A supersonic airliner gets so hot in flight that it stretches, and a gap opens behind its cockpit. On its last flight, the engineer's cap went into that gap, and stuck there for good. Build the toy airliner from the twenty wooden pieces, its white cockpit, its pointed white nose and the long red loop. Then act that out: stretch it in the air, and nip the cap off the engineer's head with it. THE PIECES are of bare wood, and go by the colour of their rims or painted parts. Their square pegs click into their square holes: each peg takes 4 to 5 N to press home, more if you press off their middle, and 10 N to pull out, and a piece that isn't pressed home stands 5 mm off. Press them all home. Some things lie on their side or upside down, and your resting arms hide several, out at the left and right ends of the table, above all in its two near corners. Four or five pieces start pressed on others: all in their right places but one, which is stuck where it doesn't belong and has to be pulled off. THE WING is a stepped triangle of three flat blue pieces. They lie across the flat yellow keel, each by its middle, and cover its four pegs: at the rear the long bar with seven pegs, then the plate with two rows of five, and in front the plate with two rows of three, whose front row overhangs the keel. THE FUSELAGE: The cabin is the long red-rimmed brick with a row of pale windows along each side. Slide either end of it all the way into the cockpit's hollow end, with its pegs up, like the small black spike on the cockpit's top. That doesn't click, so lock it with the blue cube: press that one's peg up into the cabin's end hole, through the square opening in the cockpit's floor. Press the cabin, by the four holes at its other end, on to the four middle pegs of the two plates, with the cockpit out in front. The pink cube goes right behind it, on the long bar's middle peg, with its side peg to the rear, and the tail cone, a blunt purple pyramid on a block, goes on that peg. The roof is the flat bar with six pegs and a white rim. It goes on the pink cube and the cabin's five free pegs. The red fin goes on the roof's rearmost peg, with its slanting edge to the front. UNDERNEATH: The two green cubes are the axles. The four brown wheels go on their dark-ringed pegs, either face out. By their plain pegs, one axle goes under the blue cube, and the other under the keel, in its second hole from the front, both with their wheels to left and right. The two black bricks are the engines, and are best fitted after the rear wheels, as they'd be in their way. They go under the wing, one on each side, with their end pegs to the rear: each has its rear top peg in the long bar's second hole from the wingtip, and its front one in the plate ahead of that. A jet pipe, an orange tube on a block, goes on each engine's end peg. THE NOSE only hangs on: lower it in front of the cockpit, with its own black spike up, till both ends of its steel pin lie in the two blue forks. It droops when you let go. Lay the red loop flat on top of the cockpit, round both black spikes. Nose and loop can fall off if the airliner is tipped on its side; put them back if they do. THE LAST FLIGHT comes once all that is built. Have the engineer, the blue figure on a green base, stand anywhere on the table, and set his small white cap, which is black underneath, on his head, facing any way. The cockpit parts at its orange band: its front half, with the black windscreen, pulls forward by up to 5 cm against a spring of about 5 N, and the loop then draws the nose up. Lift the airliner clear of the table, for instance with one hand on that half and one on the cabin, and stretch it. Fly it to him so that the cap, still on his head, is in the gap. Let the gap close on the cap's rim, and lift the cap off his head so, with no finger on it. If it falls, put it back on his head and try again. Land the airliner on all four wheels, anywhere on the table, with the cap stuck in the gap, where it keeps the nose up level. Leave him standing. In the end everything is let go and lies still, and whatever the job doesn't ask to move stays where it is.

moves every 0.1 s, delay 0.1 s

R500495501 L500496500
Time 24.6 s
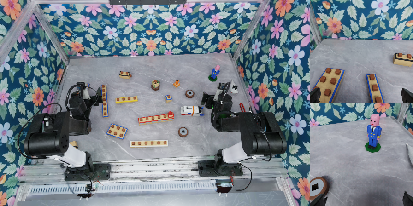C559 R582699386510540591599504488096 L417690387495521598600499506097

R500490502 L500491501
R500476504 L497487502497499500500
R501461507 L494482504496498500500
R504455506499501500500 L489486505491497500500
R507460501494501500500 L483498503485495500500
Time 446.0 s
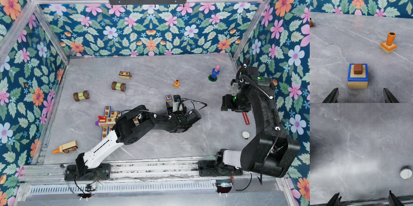C559 R588681351501599515599501489061 L526711381480528594598499521053

R508502496497504499500 L496509503502499503500
R506502496498503499500 L495510504502498503500
R505500497 L494512503501498504500
R504498496 L493512503501498504500
R504498496 L494510502501499504500
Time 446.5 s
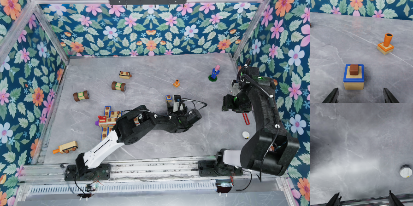C559 R589682351501599513599501487061 L527712381481527594598497520053

R504498496 L494508502501498504500
R504498496 L493508502500498504500
R504498496 L492509501500498504500
R504498497 L492509501500498504500
R503498497 L492509501500498504500
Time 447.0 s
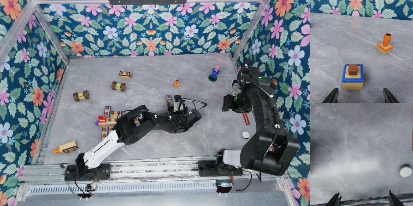C559 R590682350501599513599501487061 L527711381481527594598497520053

R502498498 L492509501500498504500
R501498499 L492509501500498504500
R501498499 L492509501500498504500
R501498499 L493508501500498503500
R501498499 L495505500
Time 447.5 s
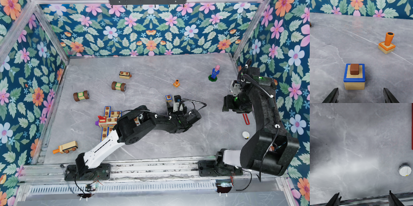C559 R590682350501599513599501486061 L526713382480527594598499521053

R501498499 L497502499
R501498499
hold
hold
hold
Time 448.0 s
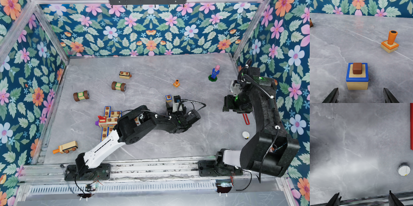C559 R590682350502599513599500486061 L525714382479526594598500522053

hold
L494503507499500501500
L490506513
L491505514
L497504517
L505504515499502498500
L509506512499503498500
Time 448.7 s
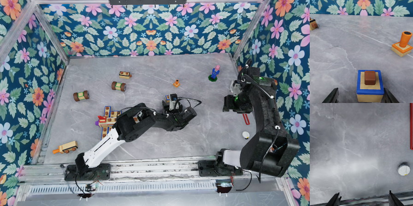C559 R590682350502599513599500486061 L520715386475526593597503525053

L510501510500503498500
L509494510501503496500
L509491510501503496500
L508493511500503496500
L508495510500503496500
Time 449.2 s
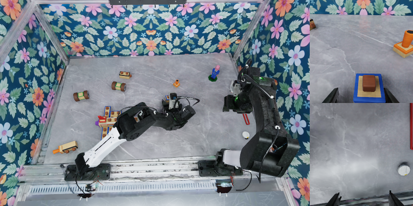C559 R590682350502599513599500486061 L520717388475526593597504525053

L508496509500503496500
L509496507500503496500
L509497506500503497500
L509497505500503497500
L509497505500503497500
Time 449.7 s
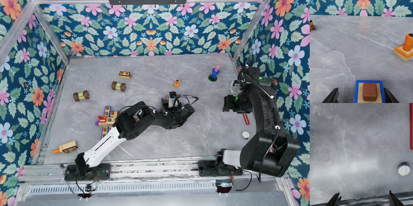C559 R590682350502599513599500486061 L520717390475525593597504525053

L509498505499503497460
L509498504499503497460
L508498504499503497466
L508498504499503497469
L508498504500503497469
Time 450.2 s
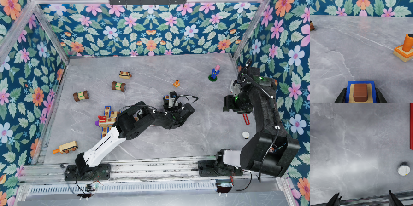C559 R590682350502599513599500486061 L520716390475525594597504524032

L508498504499503497469
L508498504499503497490
L508498504499502497490
L508498504500502497490
L508498504500502497490
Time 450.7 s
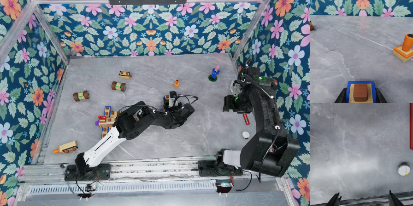C559 R590682350502599513599500486061 L520716390476526594597504524032

L508498503500502497490
L508498503500502497490
L507498503500502497490
L508498503500502497490
L507498504500502497490
L508498503500502497490
L508498503500502497490
L508498503500502497490
L508498503500502497490
L508498503500502497490
L507498503500502497490
L505498503500502497490
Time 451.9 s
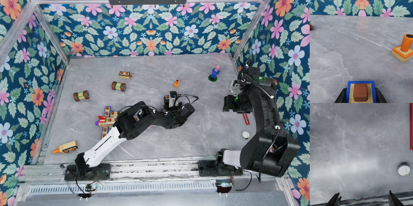C559 R590682350502599513599500486061 L521716391476526594597503524032

L503498502
L502498501
L501499501
hold
hold
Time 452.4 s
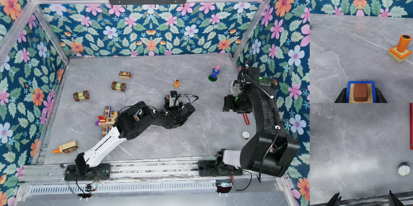C559 R590682350502599513599500486061 L522716391478526594597501523032

hold
L501490501
L501482501
L502470502501500498490
L503459503
L498447505499501500490
L494437508497501501490
L481439508493501505490
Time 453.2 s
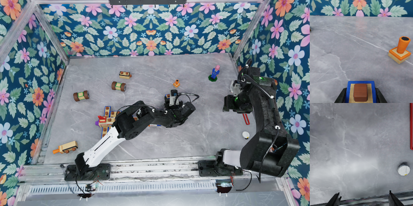C559 R590682350502599513599500486061 L521713391478528593598504522032

L470448506490501510490
L461460502486501515490
L455471497483502518490
L466482494485502515490
L464484491485502515490
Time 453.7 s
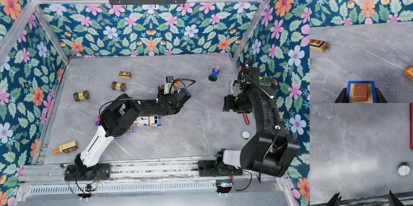C559 R590682350502599513599500486061 L510697395474537589596518521032

L462482489484502515490
L466481489486502512490
L461475488486501511490
L458475485485501511490
L461478484486501511490
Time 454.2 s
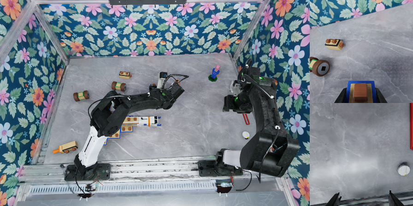C559 R590682350502599513599500486061 L498694393468548582592535515032

L459479482485501511490
L457479479484501511490
L458481478485501510490
L456479475485500510490
L455479473484500510490
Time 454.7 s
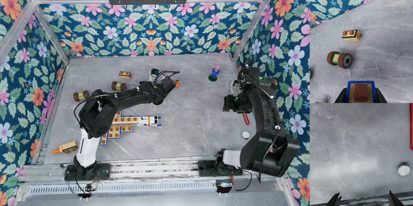C559 R590682350502599513599500486061 L484689389462558572587548508032

L456480472484500509490
L455480470483500509490
L454480467483500509490
L454480466483499509490
L453482465482499509490
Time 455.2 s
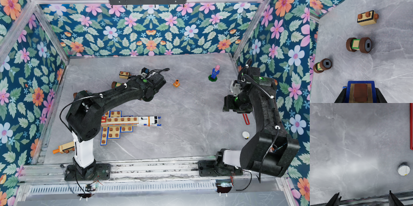C559 R590682350502599513599500486061 L470684382456566560583556499032

L451484465481499509490
L453487466482499508490
L451492470481499507490
L451496474480499506490
L456499478481500505490
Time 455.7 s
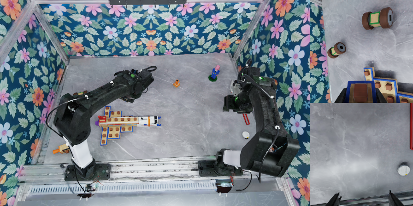C559 R590682350502599513599500486061 L454681373449574544578561489032

L458504483482501503490
L459508487483502501490
L461508491484501500490
L462509491485502498490
L464509491485503497490
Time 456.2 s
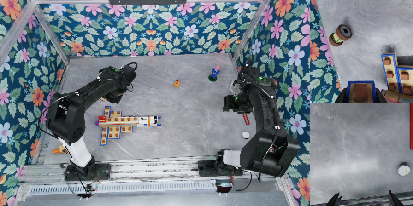C559 R590682350502599513599500486061 L437686371445580525577560478032

L463512488484503496490
L463511486485503494490
L463511484485504493490
L465511483485504493490
L466510482486505491490
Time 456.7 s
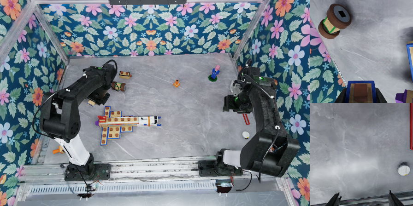C559 R590682350502599513599500486061 L420693368450586507581550467032

L468511480487505490490
L468512478487505489490
L470511476489506487490
L471510475490506486490
L472511473491506486490
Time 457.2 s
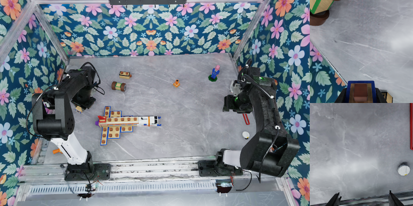C559 R590682350502599513599500486061 L404701361461592491586533460032

L475511473492507485490
L477511472494507484490
L481510473495507484490
L487514476496507485490
L495516481497507487490
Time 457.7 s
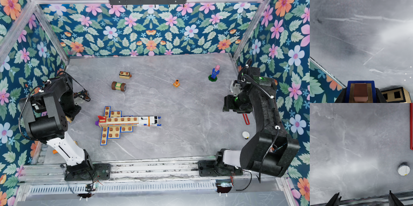C559 R590682350502599513599500486061 L390708351477595481589513456032

L500518483497506488490
L502518485496505490490
L502515487496503492490
L503513490498502494490
L503510492499501496490
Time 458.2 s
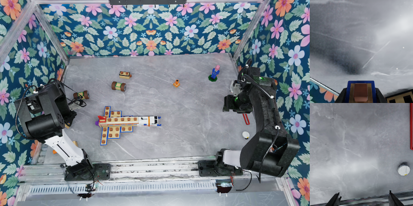C559 R590682350502599513599500486061 L387714346485597480588503452032

L504509493500501497490
L505509493499500497490
L506509493499500497490
L506509493498500497490
L506508492498500497490
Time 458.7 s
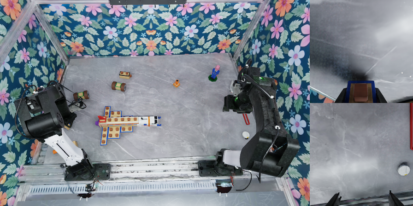C559 R590682350502599513599500486061 L386717346485597481587503451032

L506506492498500497490
L507504492498499497490
L507503492498499497490
L507502491498499497490
L507502491498499497490
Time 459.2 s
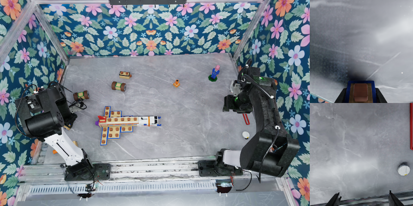C559 R590682350502599513599500486061 L386719347485597482587504450032

L507502491498499497490
L507502491498499497490
L507502491498499497490
L507502491498499497490
L507502491498499497490
L507502491498499497490
L505502493498499498522
L503501496499500498522
L501500498499500499519
L500499500500500500500
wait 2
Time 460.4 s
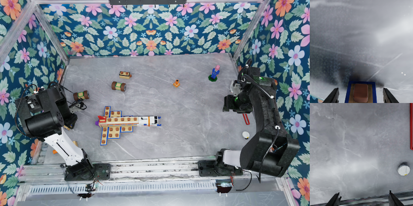C559 R590682350502599513599500486061 L386720347485597482587504450052

L501498498
L502498498
L502498498
L501498498
L501498498
L502498498
L501498498
L501498498
L501498498
L501498498
L501498498
L501498498
L501498498
L501498498
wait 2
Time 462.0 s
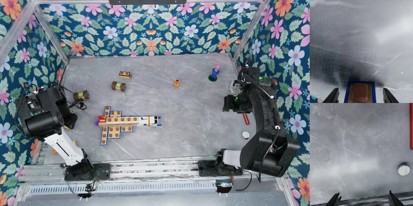C559 R590682350502599513599500486061 L386719346485597481587504450052

hold
hold
L500499501
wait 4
L500490506503500501500
L500481510505499502500
L503474513505499502500
L507469515506499501500
L513466520506498501540
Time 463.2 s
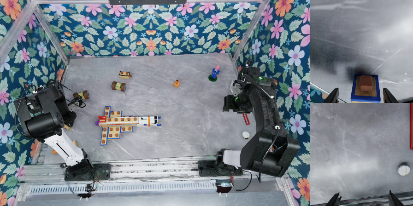C559 R590682350502599513599500486061 L385715349484597484587506451052

L519466524507497500540
L525474530507495500525
L528482532507494499505
L526490527505493499500
L527492527505493499500
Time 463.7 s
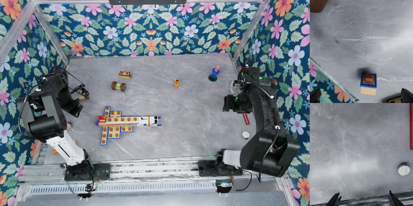C559 R590682350502599513599500486061 L392704361482598493587513452096

L527493526506492499500
L530491529508493499500
L532488531509492498500
L532488531510492497500
L533488530509492497500
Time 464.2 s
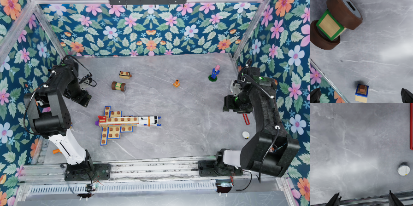C559 R590682350502599513599500486061 L402699373482598502589518458096

L535489528509492496500
L536489528509493496500
L536491526509493495500
L534494530510493495500
L533498534511493494500
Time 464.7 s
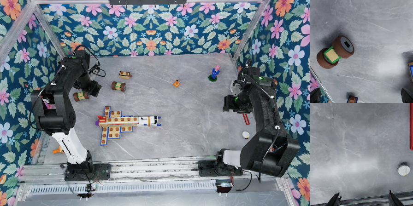C559 R590682350502599513599500486061 L415692384484598514592520465096

L533500538512493494500
L524501530510494495500
L524504533511495494500
L526506537511495493500
L530509543512495493500
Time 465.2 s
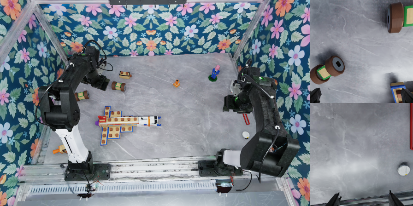C559 R590682350502599513599500486061 L424692393488597522594518472096

L535511546513495492500
L536512545513495491500
L535511546513495491500
L535510546513495490500
L537511545514495490500
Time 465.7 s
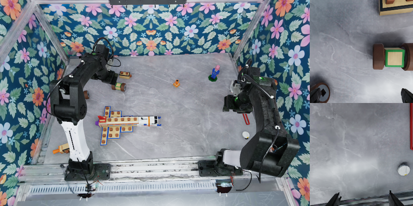C559 R590682350502599513599500486061 L435697406494595531596514477096

L539511543513496489500
L539511541513496489500
L537510539512497489500
L533509535511497490500
L528506530510497492500
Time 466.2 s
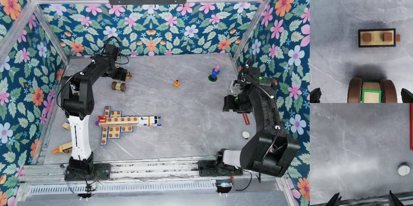C559 R590682350502599513599500486061 L447703418502591540598506482096

L522507526509497493500
L518508522508498495500
L514509520506498496500
L513509518506498496500
L511505515505499497500
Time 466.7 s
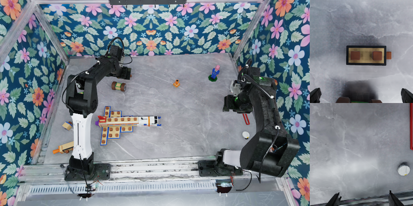C559 R590682350502599513599500486061 L451707423505589545599503485096

L511504514505499497500
L511505514505500497500
L511507515505500497500
L511508514504500498500
L510506513504500498500
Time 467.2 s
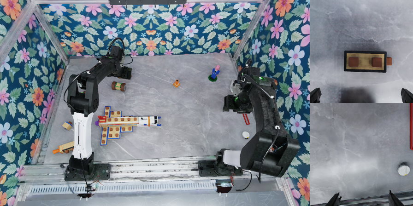C559 R590682350502599513599500486061 L452709425505589545599502485096

L510504512505500498500
L509502511505500498500
L509502510505500498500
L508503509504500498500
L508503508503500498500
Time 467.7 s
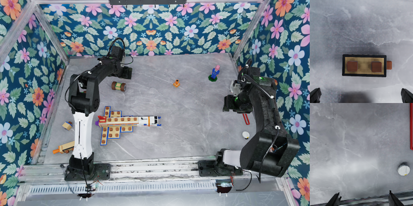C559 R590682350502599513599500486061 L453709426505588546599502485096

L508503508503500498500
L508503508503500498500
L508503508503500498500
L508504508503500498500
L508503508503500498500
L507503507503500498500
L507501507503500499500
L506500507503500499500
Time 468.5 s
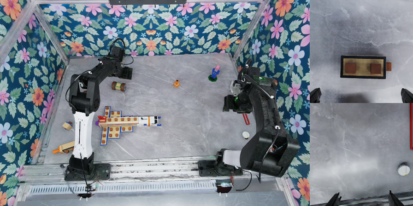C559 R590682350502599513599500486061 L453710427506588546599501485096

L506500507503500499500
L505500506503500499500
L505501506503500499500
L505501506503500499500
L505501506
L505501505
L505501505
L505501505
L505502505
L505501505
L505502505
L505501505
L505501505
L505502505
L507504506501502499500
L510506506501504499500
L511509512502504498500
L510512514503504499500
L509510513503503499500
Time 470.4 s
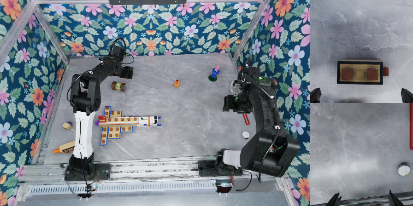C559 R590682350502599513599500486061 L454711429507588547599500484096

L508510512503503499500
L507508512504502499500
L507507513504502499500
L505507511503501500500
L503507509502500501500
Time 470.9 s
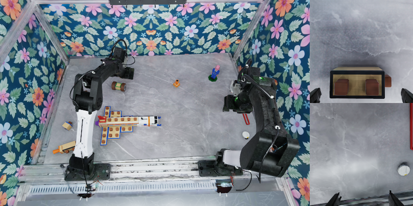C559 R590682350502599513599500486061 L455715431508588547599500484096

L503507508
L503508507
L503508507
L503507507
L503505507
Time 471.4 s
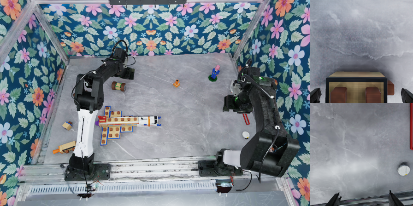C559 R590682350502599513599500486061 L456718432508588546599500484096

L503503507503500500500
L503502507503500500500
L503502507503500500500
L503502507503500500500
L503502507503501500500
L503502507503500500500
L503501506
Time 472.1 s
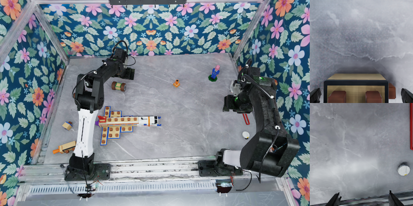C559 R590682350502599513599500486061 L456718432508588546599500484096

L503500505
L502500505
L503500504
L502501504
L502501504
L502501504
L502501504
L502501504
L502501504
L502501503
L502500502
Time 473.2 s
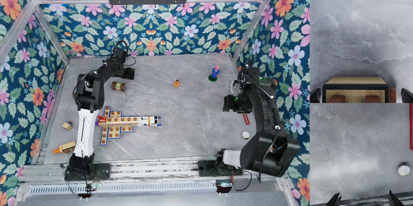C559 R590682350502599513599500486061 L456719433508588547599500483096

L501499502
hold
hold
hold
hold
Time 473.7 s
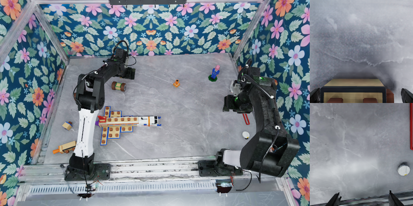C559 R590682350502599513599500486061 L456719434508587548599500483096

L499500500500500500460
L499500500500500500460
L500500500500500500460
L500500500500500500460
L500500500500500500460
